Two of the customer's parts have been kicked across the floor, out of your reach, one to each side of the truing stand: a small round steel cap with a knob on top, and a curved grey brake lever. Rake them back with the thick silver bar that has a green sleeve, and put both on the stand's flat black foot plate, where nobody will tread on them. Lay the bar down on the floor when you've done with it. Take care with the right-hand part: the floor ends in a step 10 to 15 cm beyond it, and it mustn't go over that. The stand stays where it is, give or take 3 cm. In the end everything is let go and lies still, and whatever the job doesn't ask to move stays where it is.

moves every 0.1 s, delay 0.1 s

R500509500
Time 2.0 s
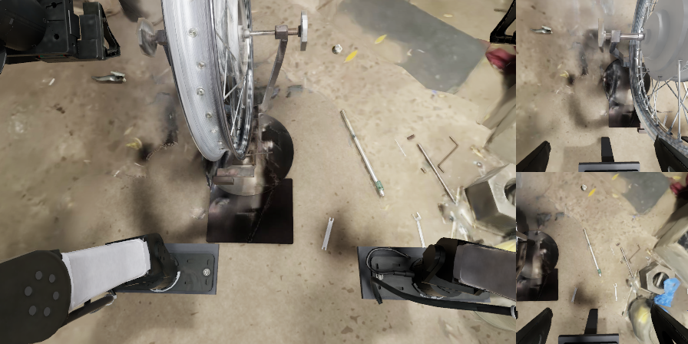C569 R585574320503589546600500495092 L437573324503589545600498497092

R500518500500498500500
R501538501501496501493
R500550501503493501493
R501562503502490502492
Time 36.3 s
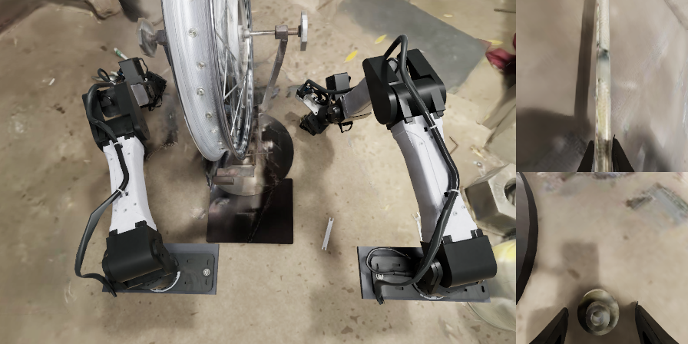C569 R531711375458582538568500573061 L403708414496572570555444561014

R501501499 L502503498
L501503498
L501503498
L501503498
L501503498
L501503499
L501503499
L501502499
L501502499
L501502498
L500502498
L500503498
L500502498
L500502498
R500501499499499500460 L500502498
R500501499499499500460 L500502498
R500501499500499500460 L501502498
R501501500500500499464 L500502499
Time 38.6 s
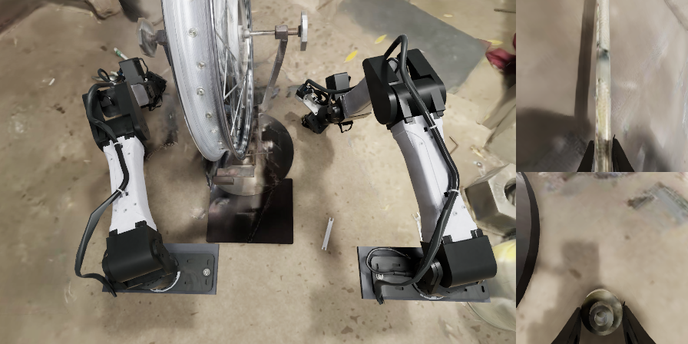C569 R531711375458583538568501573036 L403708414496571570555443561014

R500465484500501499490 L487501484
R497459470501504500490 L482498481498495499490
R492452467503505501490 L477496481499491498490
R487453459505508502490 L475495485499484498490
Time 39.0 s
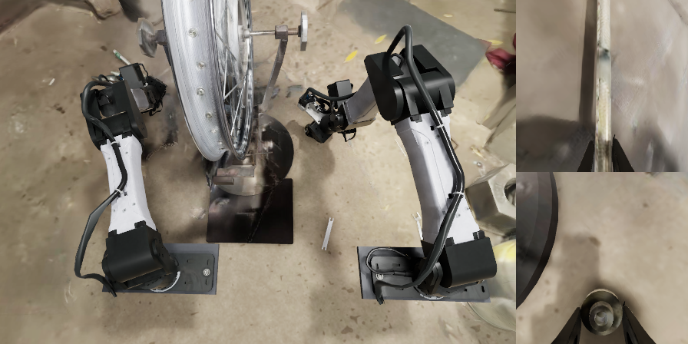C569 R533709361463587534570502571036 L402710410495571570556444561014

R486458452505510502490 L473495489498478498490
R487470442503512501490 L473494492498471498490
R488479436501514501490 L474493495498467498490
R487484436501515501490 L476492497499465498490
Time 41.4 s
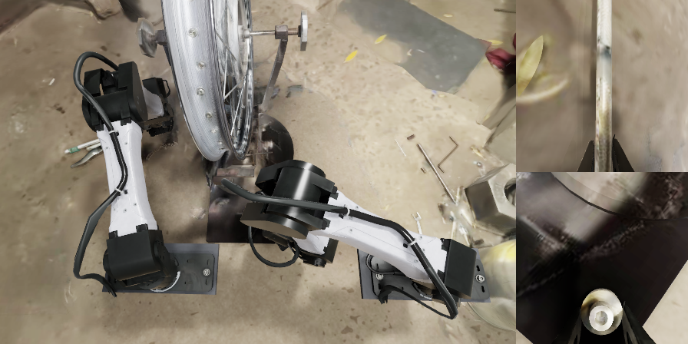C569 R504709290470584545581497559036 L395711375440575528470447579014

R492497503501501503490 L511492471495495495490
R492497503501501503490 L511491474493495494490
R492498503501501503490 L511491477493495493490
R492498503500501503490 L509491483495495494490
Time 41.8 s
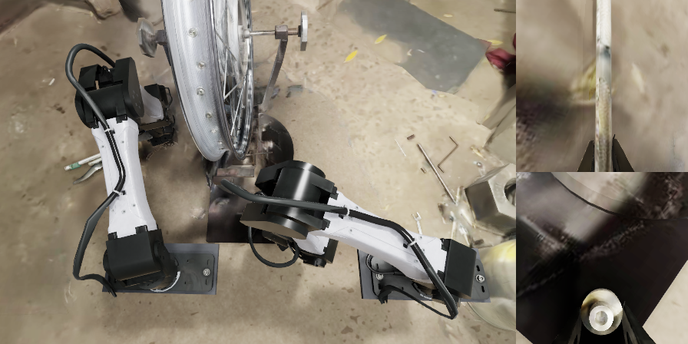C569 R504709290470584546581497559036 L398711363442580515463458583014

R492497503500501503490 L508490488496496495490
R492497503500501503490 L506490493498497496490
R492497503500501503490 L504490497499498496490
R492497503500501503490 L503490501
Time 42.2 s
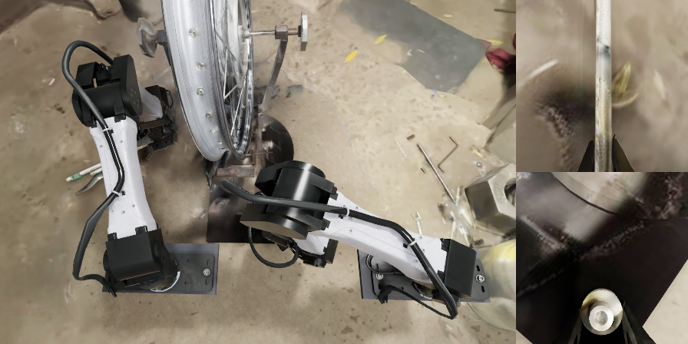C569 R504709290470584546581497559036 L399711359443582509460463584014

R492497503500501503490 L503490503
R492497503500501503490 L503490505
R492497503500501503490 L503490505
R492497503500501503490 L502490505
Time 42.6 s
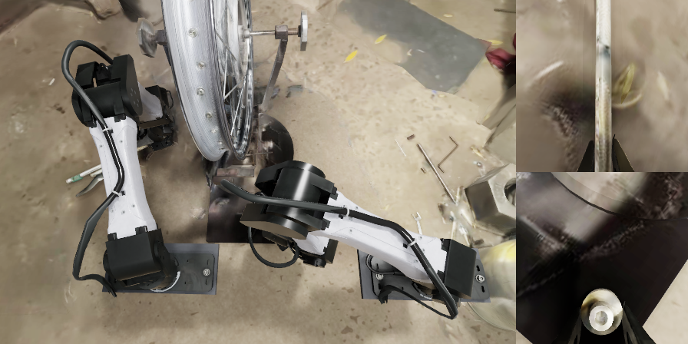C569 R504709290470584546581497559036 L399711358444582508459464584014

R492497503500501503490 L502490506
R492497503500501503490 L501492506
R492497503500501503490 L500494506
R492497503500501503490 L499496504
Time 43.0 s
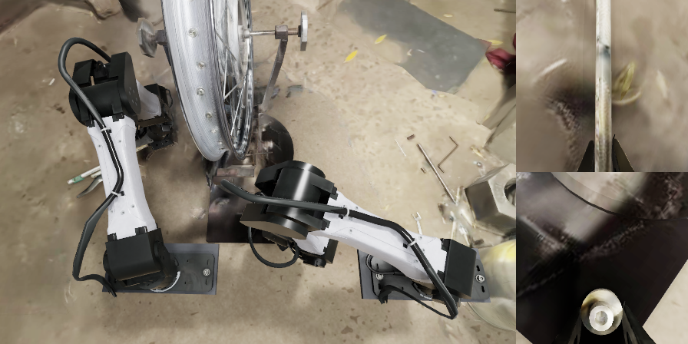C569 R504709290470584546581497559036 L400709358446584508457464583014

R492497503500501503490 L499497504
R492497503500501503490 L499497504
R492497503500501503490 L499497503
R492497503500501503490 L499497503
R492497503500501503490 L499498503
R492497503500501503490 L499498503
R492497503500501503490 L499499502
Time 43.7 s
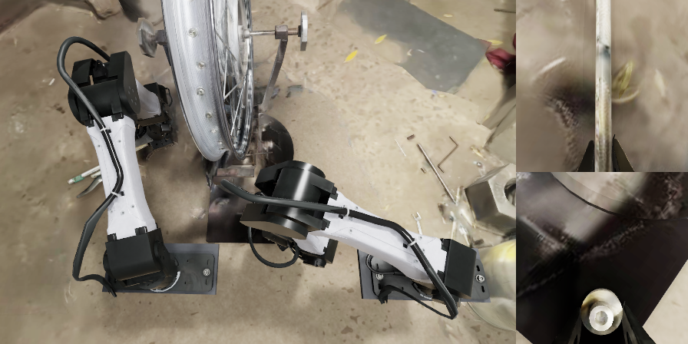C569 R504709290470584546581497559036 L400709359446584509458464583014

R492497503500501503490 L499499502
R492497503500501503490 L499499502
R493497503500501503490 L499499502
R492497503500501503490 L499499502
R493497503500501503490 L499499501
R492497503500501503490 L498499501
R493497503500501503490 L498499501
R493497503500501503490 L499499501
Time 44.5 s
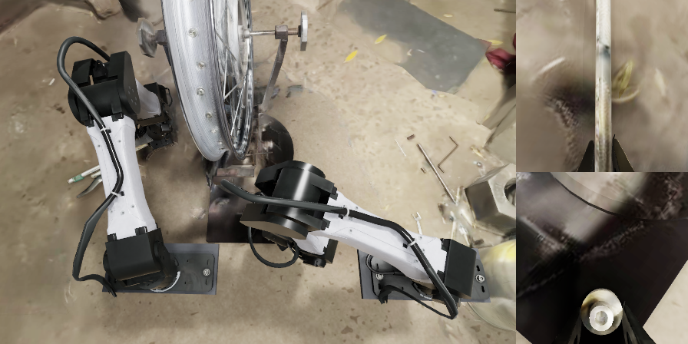C569 R504709290470584546581497559036 L400709359446584509458464584014

R493497503500501503490 L499499502
R493497503500501503522 L499499502
R493497503500501503522 L498499501
R493498503500501503519 L498499501
R493498501499500503500 L499499501
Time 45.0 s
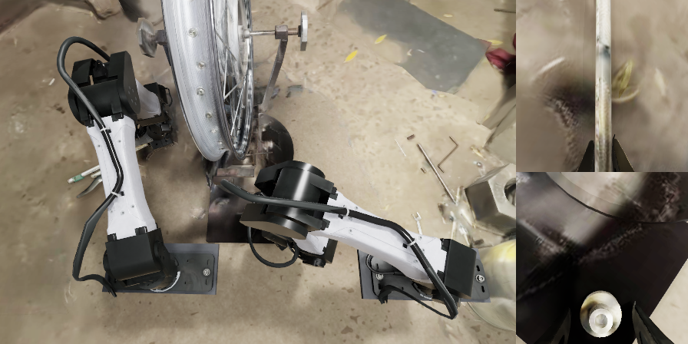C569 R503709291470583547581497558057 L400709359446584509458464583014

R495498500
R497498500
R499493500 L498498503501500502490
R499489499 L497497506502500503490
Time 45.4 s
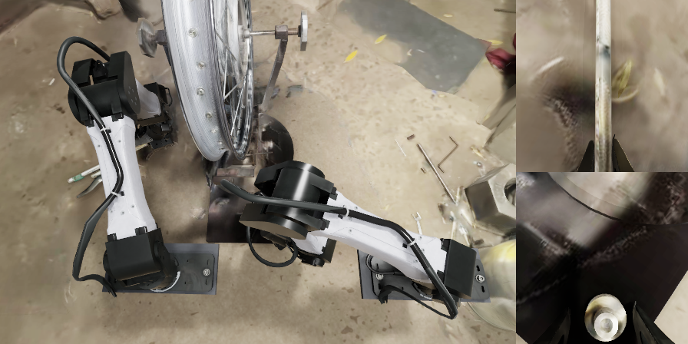C569 R503709291469583546581498558057 L400709360446584510458463583014

R506479501498500499500 L494494510503501505490
R510470504496500497500 L492492513503503507490
R515464515496500497500 L493489509498509506490
R518464524496498497500 L494488503492514506490
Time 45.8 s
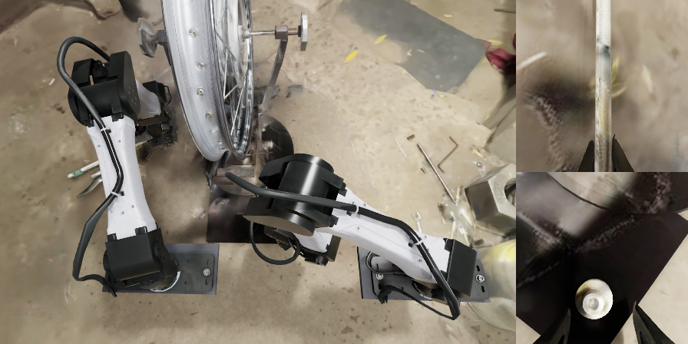C569 R509703292475588541583497556057 L399707363445582516464459584014

R528470533496495496500 L497487497486520504490
R535474538496491495500 L499487493483524503490
R536475542497485497500 L502491488480527501490
R532473543499480500500 L503497485479529500490
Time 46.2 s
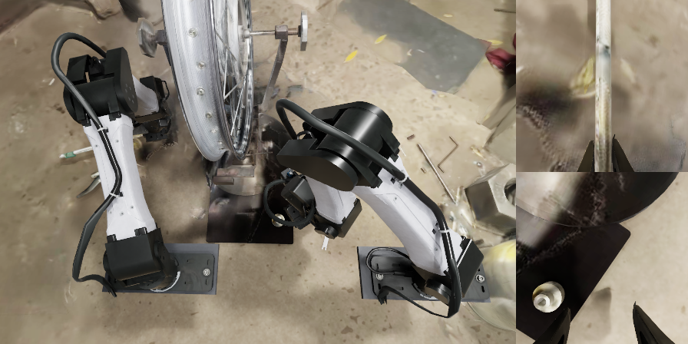C569 R524697306480592535584497555057 L400703365447582518486470594014

R522473538501478503500 L503502483479528498490
R516475530502477505500 L501504482480526498490
R506479521503480505500 L500506483483522498490
R498481517504483505500 L501507486486518498490
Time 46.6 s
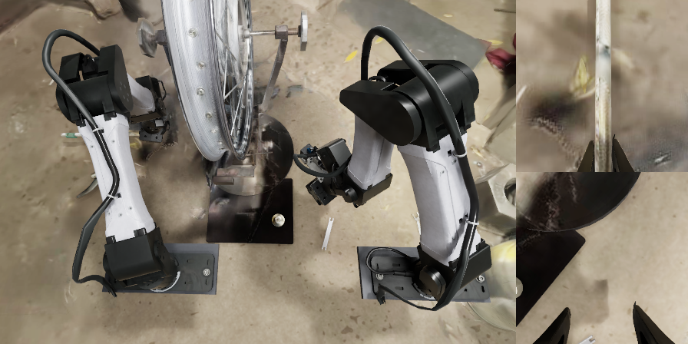C569 R534692314474592529576500565057 L400704362452586517511486598014

R493484513505488504500 L501509487489513499490
R491486510505491504500 L500511489492508499490
R492488509504494503500 L499514490495504500490
R494488509504496503500 L498517489496501500490
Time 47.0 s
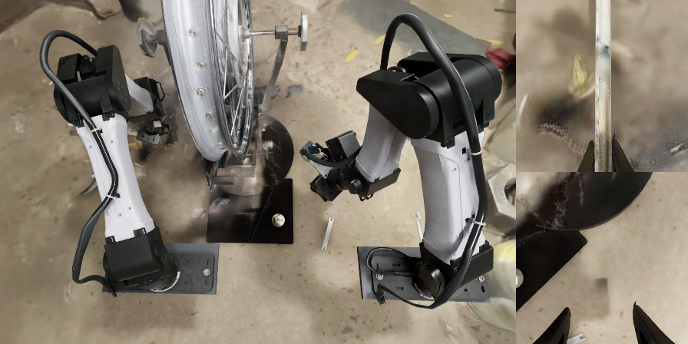C569 R533692314471591528571501570057 L401704362455587517521492597014

R494489509504497502500 L498519489497499500490
R495489509504498502500 L498521489497498500490
R496491508503498502500 L498521488497498499490
R497495504 L498521487497498499490
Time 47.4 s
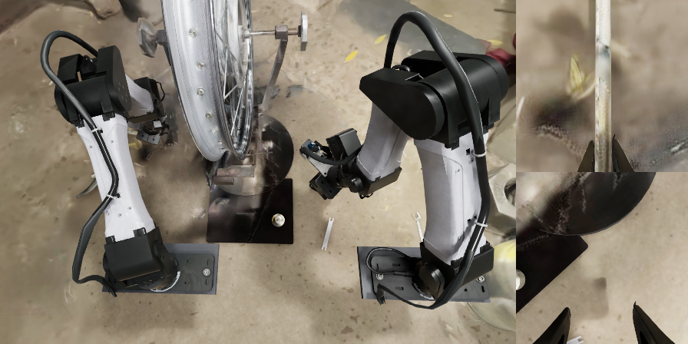C569 R532689316469590530570500572057 L401705362455587517521492597014

R499498502 L498518488497498500490
L498518488497498500490
L498517488497498500490
L498517488497498500490
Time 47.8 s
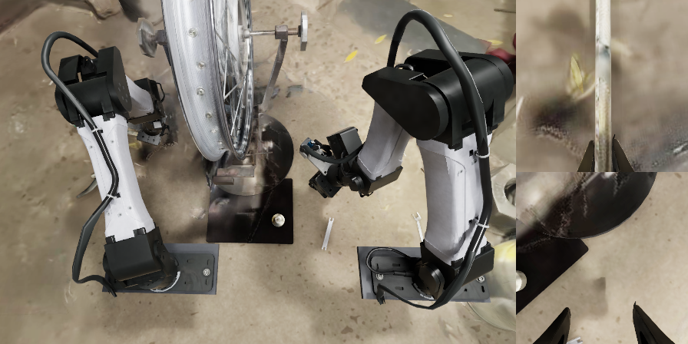C569 R532689316468590530569500572057 L401706362455588518521491597014

L498514489497498500490
L498508493
L498502499
L498498502
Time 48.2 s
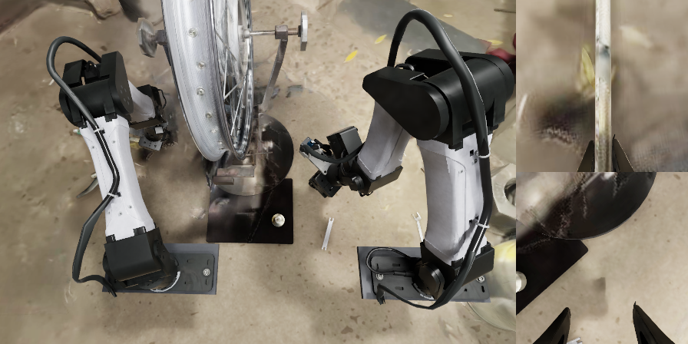C569 R532689317468590530569500572057 L401710359455588514521494598014

L499498501
hold
hold
hold
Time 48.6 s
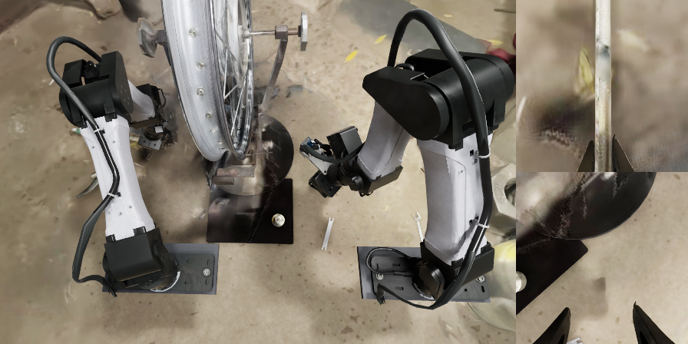C569 R532689317468590530569500572057 L400710360455588515520494598014

hold
hold
hold
L501500499499500500525
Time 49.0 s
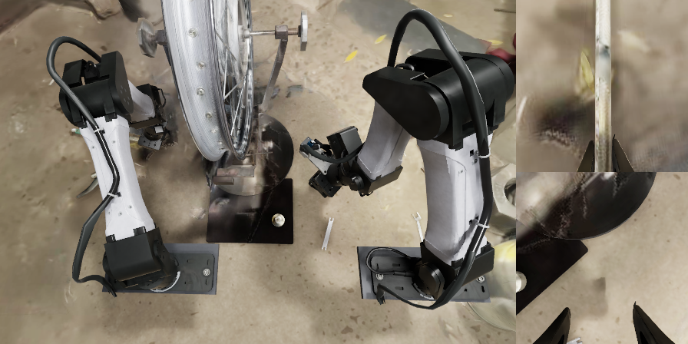C569 R532689317468590530569500572057 L400710360454588515520494598014

L501500499499501500525
L502501500500501499518
L505502501500501497500
L505502501500501497500
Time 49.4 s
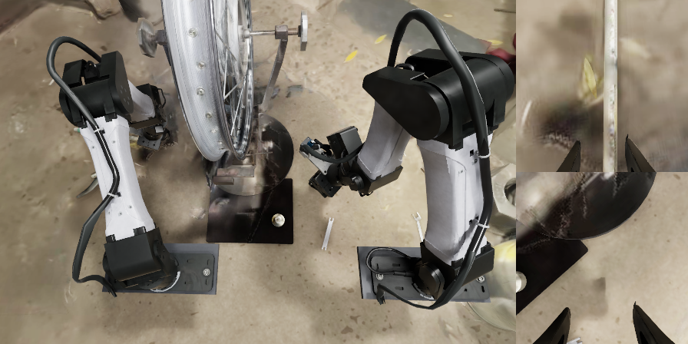C569 R532689317468590530569500572057 L399709359452586514519495598037

L505503501500502497500
L505497500500501497500
L504491500500501497500
L500478499500504498500
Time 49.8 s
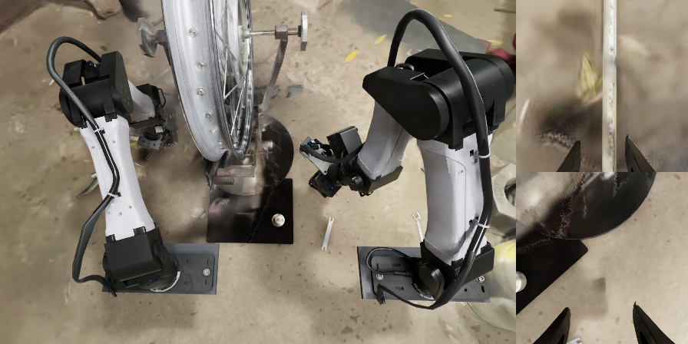C569 R532689317468590530569500572057 L400709359453587514519495598037

L497466499500507499500
L488462498501514500500
L481465495501519500500
L475478486498528500500
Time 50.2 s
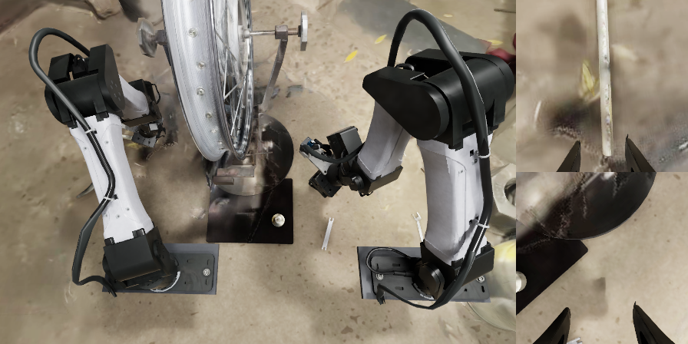C569 R532689317468590530569500572057 L397700359455587521528492596037

L473489480496535499500
L474495478495541500500
L476496479495545500500
L478495481496548501500
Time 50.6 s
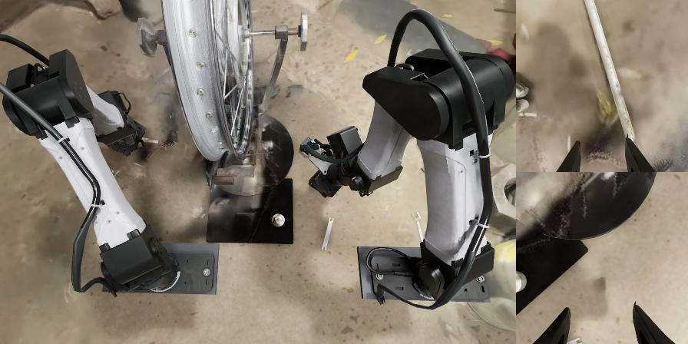C569 R532689317468590530569500572057 L384699351464588532559495580037

L479493484499550501500
L480491485501551501500
L482490486503551502500
L483489487504551502505
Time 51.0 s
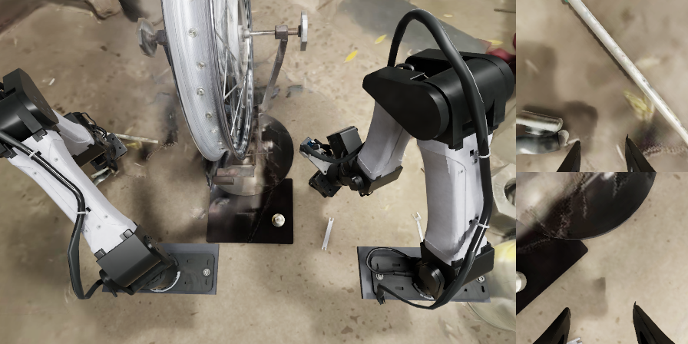C569 R532689317468590530569500572057 L375700342479590539584496554037

L480486491507551503505
L476485493510551505500
L476487490511550505500
L480492485511550504500
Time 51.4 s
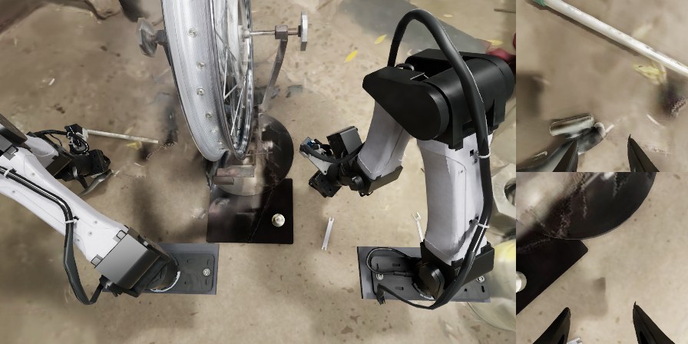C569 R532689317468590530569500572057 L366696335500590545599494513042

L483499482512550504500
L485502480513549504500
L484502480514548505500
L484505483515544505500
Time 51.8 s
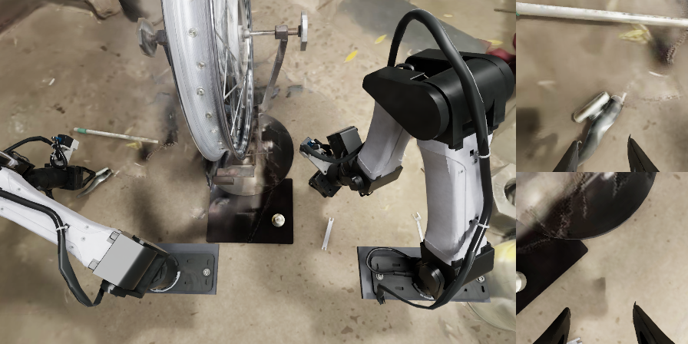C569 R532689317468590530569500572057 L358696325526587542593489464042

L484509486515539506500
L489513489514531505500
L494514491512525504500
L498512496510517503500
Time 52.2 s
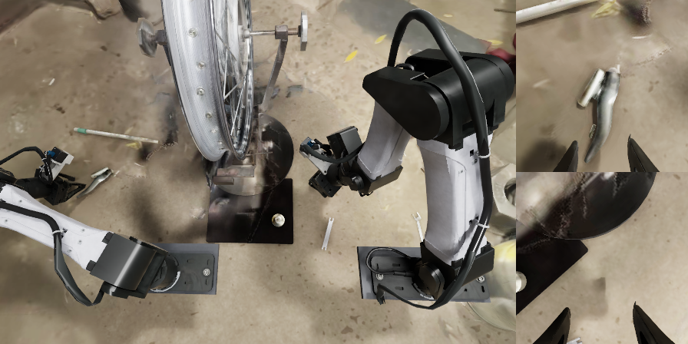C569 R532689317468590530569500572057 L353698320536584539578495438042

L500511499508511502500
L503507501506506500500
L504506501505503499500
L505505501504501498500
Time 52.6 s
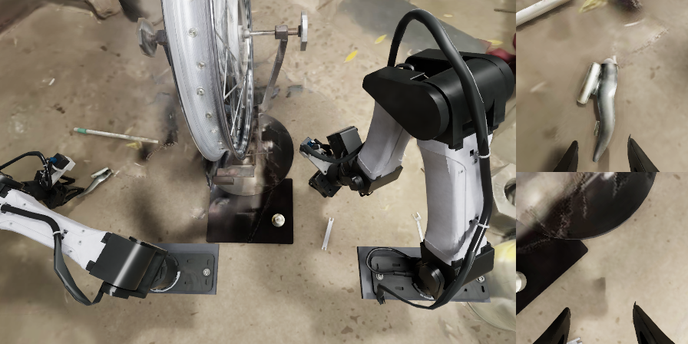C569 R532689317468590530569500572057 L353699320537584539573500432042

L505505501503500497500
L505505501503499497500
L505505501503499497500
L505504501503499497500
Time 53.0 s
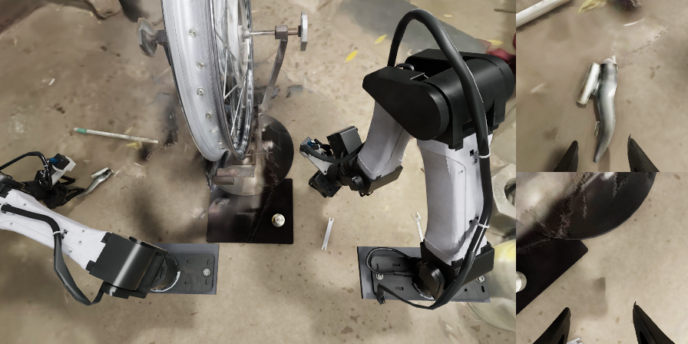C569 R532689317468590530569500572057 L353700320537584540573500432042

L503503500502500498500
hold
hold
L499498501
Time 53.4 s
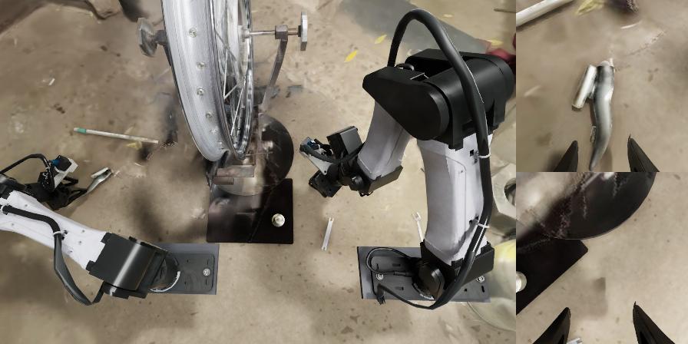C569 R532689317468590530569500572057 L354701320539582541573499432042

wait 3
L500502501
L501504501
L503510501
L505516502
L506520502
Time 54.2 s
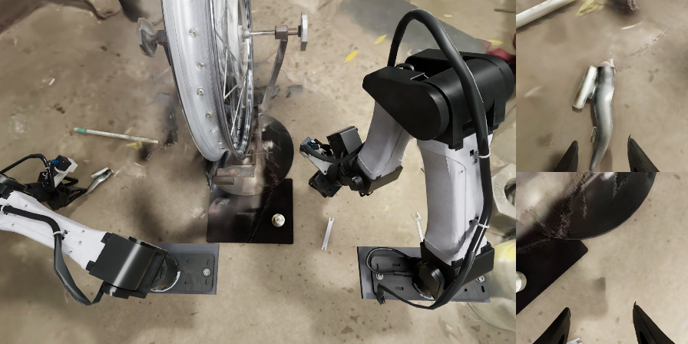C569 R532689317468590530569500572057 L354702320539582541573499432042

L506520502
L503517503
L501515504
L500512504
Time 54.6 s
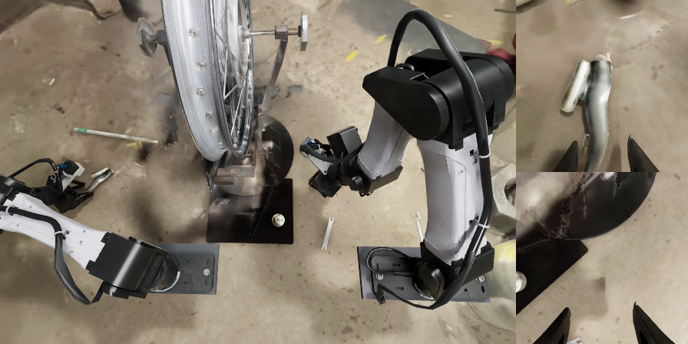C569 R532689317468590530569500572057 L355708319540582541573499432042

L501510503
L501508503
L500506503
L500504504
